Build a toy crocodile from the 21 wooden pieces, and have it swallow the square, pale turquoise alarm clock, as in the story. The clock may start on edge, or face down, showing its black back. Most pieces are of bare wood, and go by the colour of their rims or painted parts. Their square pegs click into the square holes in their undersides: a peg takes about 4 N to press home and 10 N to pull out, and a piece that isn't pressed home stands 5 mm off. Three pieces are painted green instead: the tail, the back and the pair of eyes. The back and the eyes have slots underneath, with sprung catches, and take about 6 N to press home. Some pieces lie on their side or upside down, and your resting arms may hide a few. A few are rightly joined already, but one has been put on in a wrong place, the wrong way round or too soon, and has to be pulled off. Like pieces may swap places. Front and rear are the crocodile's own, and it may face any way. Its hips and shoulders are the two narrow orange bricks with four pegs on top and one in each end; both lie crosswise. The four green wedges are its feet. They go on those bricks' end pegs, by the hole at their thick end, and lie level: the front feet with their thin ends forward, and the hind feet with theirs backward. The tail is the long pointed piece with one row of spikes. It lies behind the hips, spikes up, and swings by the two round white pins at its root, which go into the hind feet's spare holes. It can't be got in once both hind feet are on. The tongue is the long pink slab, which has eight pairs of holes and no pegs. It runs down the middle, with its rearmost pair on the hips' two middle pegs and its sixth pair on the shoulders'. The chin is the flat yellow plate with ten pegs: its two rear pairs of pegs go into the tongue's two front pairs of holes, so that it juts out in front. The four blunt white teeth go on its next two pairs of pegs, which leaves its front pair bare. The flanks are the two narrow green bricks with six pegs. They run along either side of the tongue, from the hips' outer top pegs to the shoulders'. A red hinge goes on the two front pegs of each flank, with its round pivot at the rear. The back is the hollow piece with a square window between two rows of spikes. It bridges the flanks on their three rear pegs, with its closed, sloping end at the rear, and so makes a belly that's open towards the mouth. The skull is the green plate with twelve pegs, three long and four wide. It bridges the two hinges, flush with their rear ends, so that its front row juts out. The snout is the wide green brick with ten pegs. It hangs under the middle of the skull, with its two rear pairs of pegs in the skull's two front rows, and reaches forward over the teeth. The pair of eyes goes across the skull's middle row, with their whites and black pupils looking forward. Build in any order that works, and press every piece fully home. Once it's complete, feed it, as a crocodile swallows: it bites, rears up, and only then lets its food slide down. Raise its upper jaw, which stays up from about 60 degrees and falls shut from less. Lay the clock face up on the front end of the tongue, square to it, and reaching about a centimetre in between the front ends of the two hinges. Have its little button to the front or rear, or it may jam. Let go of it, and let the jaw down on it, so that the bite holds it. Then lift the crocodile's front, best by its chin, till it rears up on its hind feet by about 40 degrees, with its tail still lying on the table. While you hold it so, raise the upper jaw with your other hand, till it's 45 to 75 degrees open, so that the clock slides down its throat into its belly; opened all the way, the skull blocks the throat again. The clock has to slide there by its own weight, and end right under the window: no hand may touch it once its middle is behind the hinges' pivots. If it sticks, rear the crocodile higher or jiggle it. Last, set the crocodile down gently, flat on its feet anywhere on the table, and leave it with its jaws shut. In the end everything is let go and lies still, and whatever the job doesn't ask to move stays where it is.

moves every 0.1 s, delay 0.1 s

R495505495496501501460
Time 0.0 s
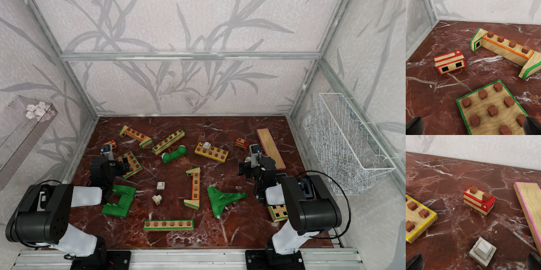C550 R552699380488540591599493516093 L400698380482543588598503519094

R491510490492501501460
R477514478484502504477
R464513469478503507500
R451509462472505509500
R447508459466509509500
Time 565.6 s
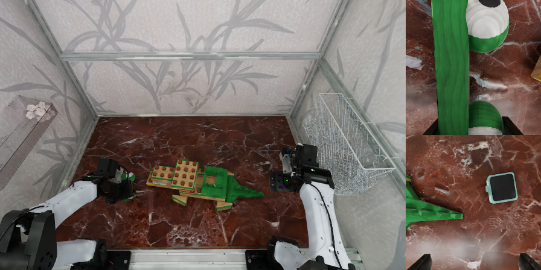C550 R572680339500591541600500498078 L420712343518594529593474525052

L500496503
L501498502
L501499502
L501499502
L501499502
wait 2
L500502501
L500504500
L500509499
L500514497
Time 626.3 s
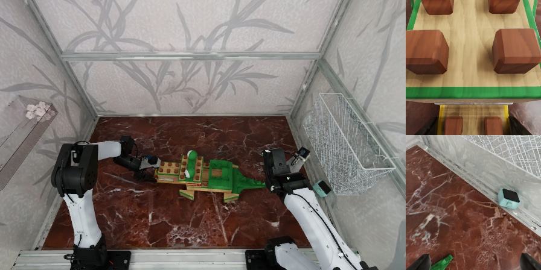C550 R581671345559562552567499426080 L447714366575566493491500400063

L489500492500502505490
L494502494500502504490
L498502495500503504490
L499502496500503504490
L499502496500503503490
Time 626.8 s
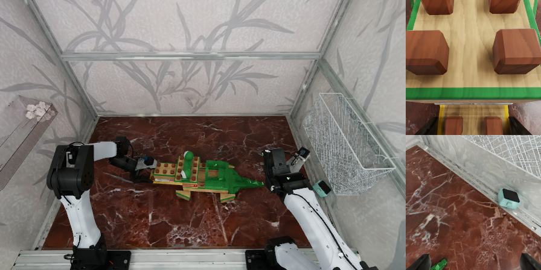C550 R581671345559562552567499426080 L444713365573568494492500400063

L500502496500502503490
L501501497500502502490
L501501497
L501501497
L501501498
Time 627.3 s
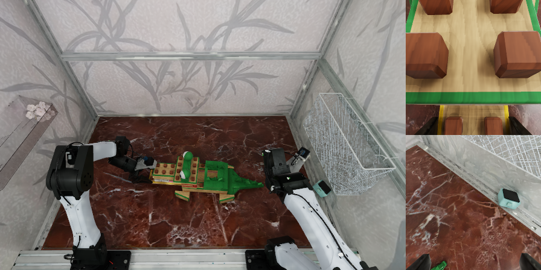C550 R581671345559562552567499426080 L443713365572569494492500400063

L501501498
L501501498
L501501499
L501501499
L501501499
L501501499
L501501499
L501501499
L501501499
R502505501501501499510 L501503500
R504510501501503499510 L500506501500500500490
R508523502502505498505 L500505501500500500520
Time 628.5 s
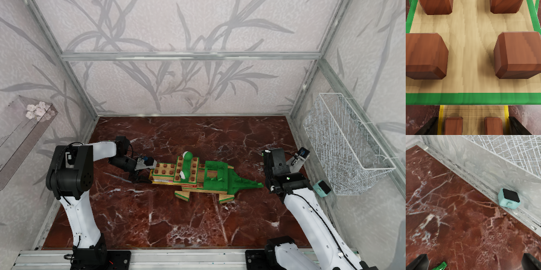C550 R581672345559562552567499426087 L443713365571570494491500400063

R512531503503508497500 L500505501500500500520
R517537504504511496500 L497500501500499500518
R519536507507512496500 L504486506498495492500
R515520508509510497500 L509481508497493488500
R516519509510510496500 L510478507495491487500
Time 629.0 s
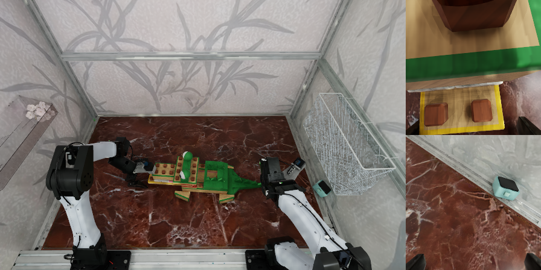C550 R585688344564562545562494422090 L439717363562578491483503402082

R517520510511511496500 L509475506494490486500
R516518507509510496500 L510475507494489486500
R520519506508510496500 L507468509495489486500
R525517508511511495500 L504462511496489486500
R522513507509510496500 L505463512497489486500
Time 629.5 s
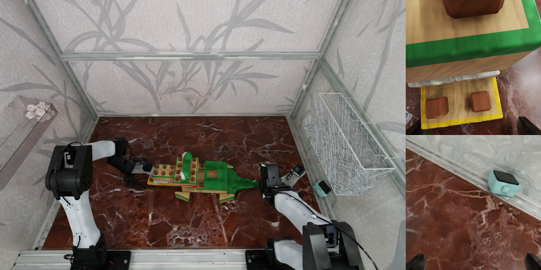C550 R590699345570559541553496416090 L437716361560579488481500402082

R527513506508509495500 L501460510497484489500
R532507509509509495500 L498459509497479492500
R529506506508508495500 L500463511498478492500
R530508506506507495500 L499466507496474492500
R533507508507506494500 L499472503494471493500
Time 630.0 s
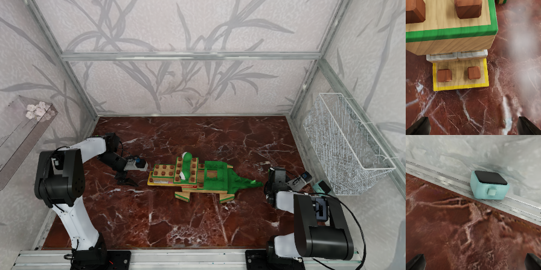C550 R601707344576555534542498409090 L430708360556582493488499401082

R529506507506506495500 L503477504494473491500
R527506506506504496500 L501475506495471492500
R526504509507504496500 L500475507495468492500
R524505508506503497500 L498474505495465493500
R518504507505502497500 L497473505497463493500
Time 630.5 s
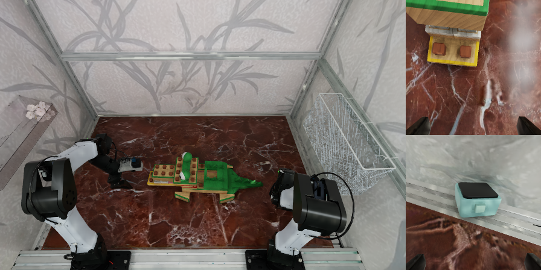C550 R612713344582550528533499406090 L423704355548588499509494401082

R510497510505500497500 L498473507498462493500
R506495509505499498500 L499475508498462492500
R504496507503499499500 L499476510500462492500
R503497505 L499478510500461491500
R502498504 L499478509502461491500
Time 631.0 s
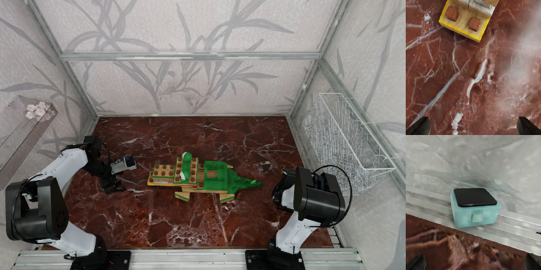C550 R615713345583548529532502405090 L416698350536593509539494408082

R502499504 L499477511503461490500
R502499504 L499477511505461490500
R501499503 L499478512505461489500
R501499502 L499478510506462488500
L499479510507462488500
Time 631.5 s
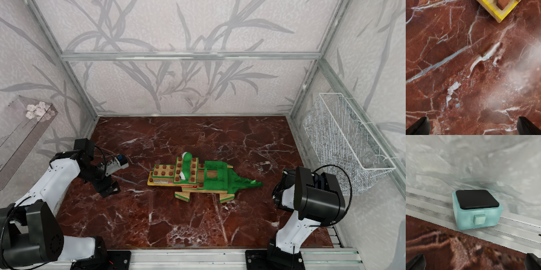C550 R616713345583547529532502405090 L409694345521596519568499426082

L499479509508462487500
L499479509508462487500
L498478509509463486500
L498478508510463486500
L498478508512464485500
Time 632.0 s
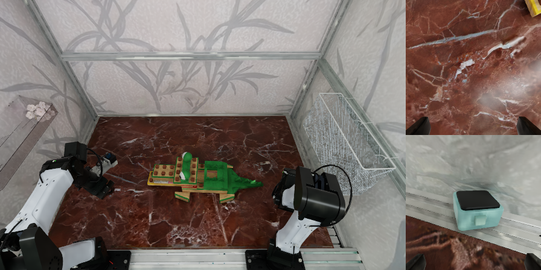C550 R616713346583547530532503405090 L402689341507596527588507453082

L500479509513466485500
L503482513513472484500
L506484515513476484500
L507485516512479484500
L508485517513482484500
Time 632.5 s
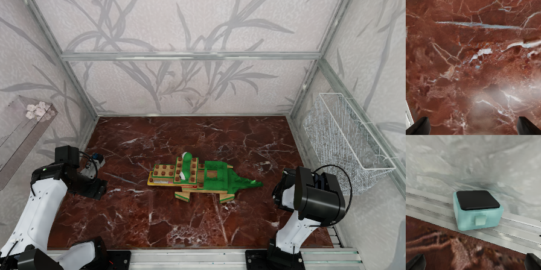C550 R616713346583547530532503405090 L397685337496595531597512477082

L508485517513483484500
L508485518514484484500
L508484519514484484500
L509485520515485484500
L511486522514487484500
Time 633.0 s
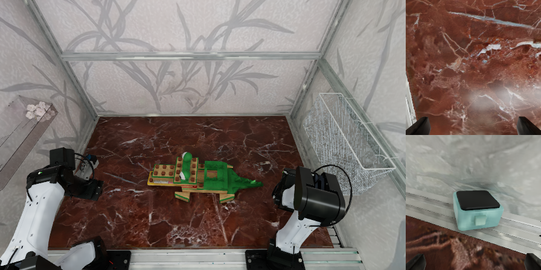C550 R616713346583547530532503405090 L394684334492595531599512488082

L513486524514489485500
L515488525514491485500
L515487525514492485500
L515487526515492484500
L515487526515492484500
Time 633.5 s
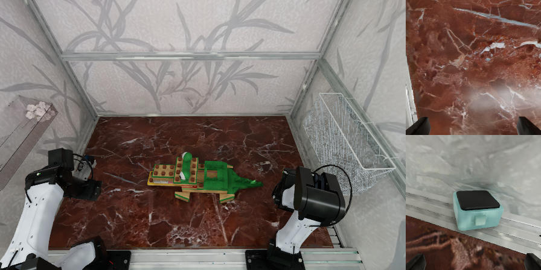C550 R616713346583547530532503405090 L393683333490595531599513492082

L516487526515493485500
L515488524513494486500
L513489520511495488500
L512491516509497489500
L510493511507499492500
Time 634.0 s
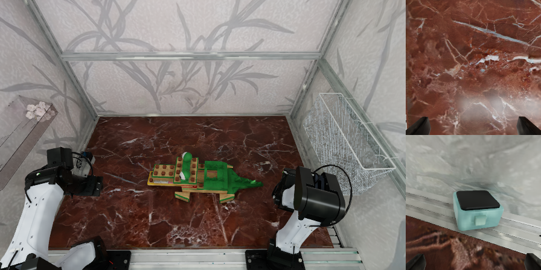C550 R616713346583547530532503405090 L395682338495592538600506498082

L508495507504500494500
L505497503502500496500
L503499501
hold
L500501498
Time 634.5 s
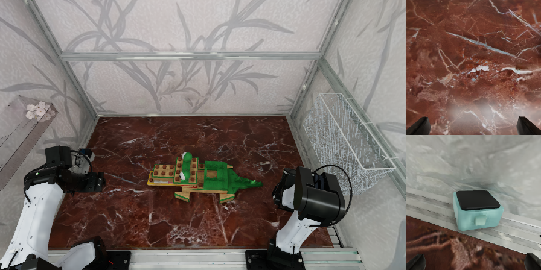C550 R616713346583547530532503405090 L397680340501590543600499500082

L499501498
L499501498
L499501498
L500501498
L500501498
L499501498
L499501498
L499501498
R503501501 L500501498
R506502502
R512504504
R515505507501498500500
R517505510501497499500
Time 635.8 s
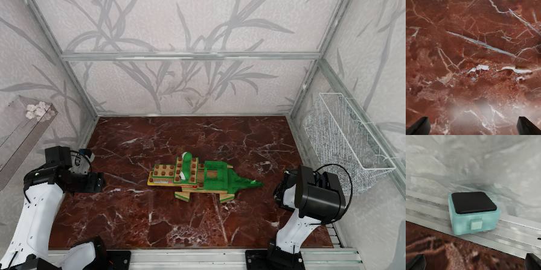C550 R618714345583548528531502405090 L397680340501590543600499500082

R517503512502496499500
R517502514502495499500
R518501514502495499500
R518501514502496499500
R516502513502496499500
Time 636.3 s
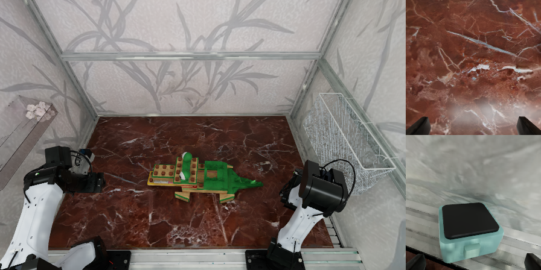C550 R626717347583548528531502405090 L397680340500591542600500500082

R510501511502496499500
R509501509501496499500
R508501509501496499500
R510501509501497499500
R507501508502497499500
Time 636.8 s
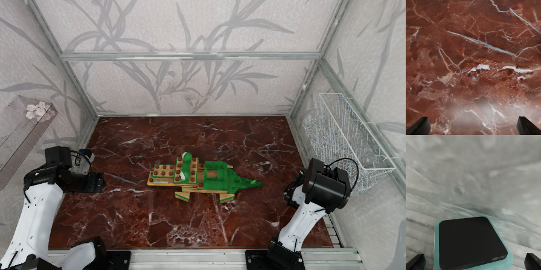C550 R631718349582548529532502405090 L397680340500591542600500500082

R506501507501497499500
R506501507501497499500
R507501507501497499500
R506500506502497499500
R504500506502497499500
